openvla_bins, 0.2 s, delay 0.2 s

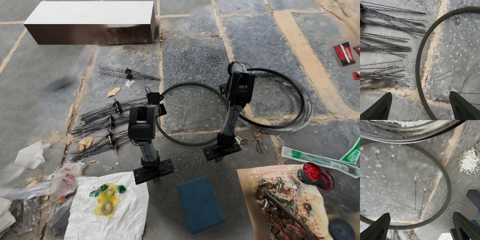R 290 -133 1183, -7 60 80, 32 77 -55, 92. L -158 -46 1179, -12 1 99, 93 -35 11, 85. Camera 1143, 0 -54 -84

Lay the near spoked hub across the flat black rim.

128 128 128 128 128 128 255 107 135 124 126 113 104 251
